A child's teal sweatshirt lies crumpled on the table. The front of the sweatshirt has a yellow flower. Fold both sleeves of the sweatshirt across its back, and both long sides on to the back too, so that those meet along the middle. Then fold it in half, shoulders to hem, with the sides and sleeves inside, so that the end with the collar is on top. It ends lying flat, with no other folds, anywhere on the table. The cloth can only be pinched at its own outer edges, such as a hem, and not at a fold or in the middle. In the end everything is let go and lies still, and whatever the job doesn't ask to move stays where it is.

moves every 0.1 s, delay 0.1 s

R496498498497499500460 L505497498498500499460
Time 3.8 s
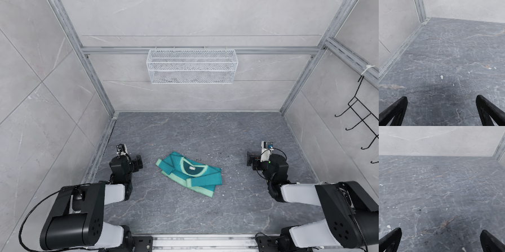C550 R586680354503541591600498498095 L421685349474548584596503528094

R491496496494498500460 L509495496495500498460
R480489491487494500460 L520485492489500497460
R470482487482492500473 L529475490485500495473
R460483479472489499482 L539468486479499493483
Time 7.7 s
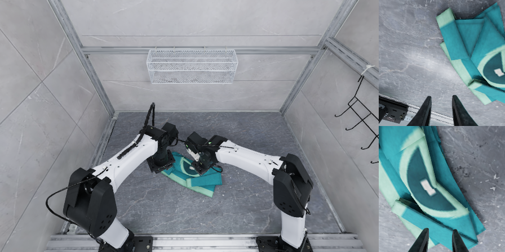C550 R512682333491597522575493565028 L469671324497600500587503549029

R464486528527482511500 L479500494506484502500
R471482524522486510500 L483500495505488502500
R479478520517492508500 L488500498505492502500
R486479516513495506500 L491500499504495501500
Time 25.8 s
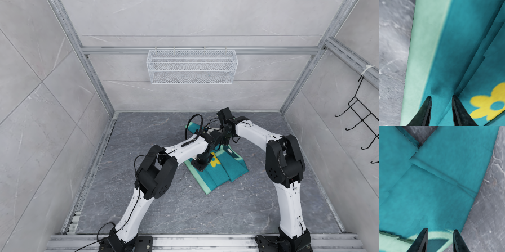C550 R540692381485593533528472592030 L514697339500600501563500578029

R502529490494499496500 L499510493
R502529489494499496500 L499510492
R502528489493499496500 L499510492
R502528489493499496500 L499510492
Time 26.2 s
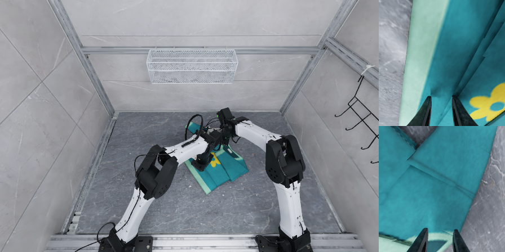C550 R540692381485593534528471591030 L514697340500600501563499578029

R502525489494499497500 L499508493
R502516491496499498500 L499505495
R501506495 L499503497
R503506494497499498500 L499503497
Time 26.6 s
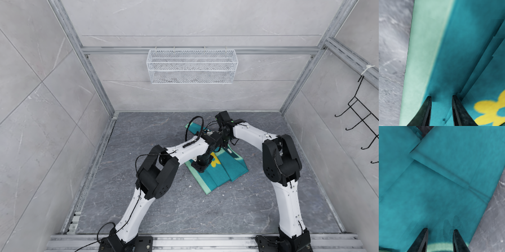C550 R540697380487594531527473592030 L514699338499600500562501578029

R503506493497500498500 L499503497
R503506493497500498500 L499503497
R503506493496500499500 L499502497
R503505494497500499500 L499502497
R503505494497500499500 L499502497
R504505493496502499500 L498502498499502500500
R505506491494503499500 L496502498499504500500
R507506488491508499500 L492502499499509500500
R509505485489513499500 L487502501499513500500
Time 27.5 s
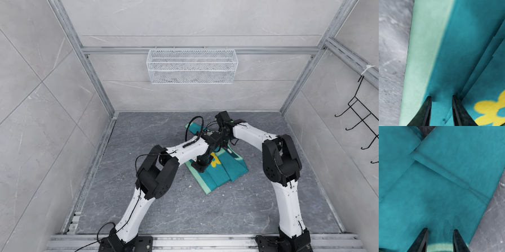C550 R540697380487594531527473593030 L514699338499600500563500578029

R510505483486519499500 L482502503499518501500
R511505482485522500500 L477502505498522502500
R510504481485525499500 L472502508498524503500
R511503479484526499500 L467502512500525504500
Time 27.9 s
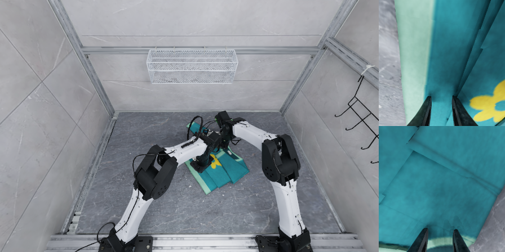C550 R542698375491597522540484590030 L514699338503600499575498566029

R510503479485527498500 L463502516501525505500
R509502478485527498500 L462503518502525506500
R508501476487528498500 L463503520503526506500
R506501476488528498500 L464502521503527506500
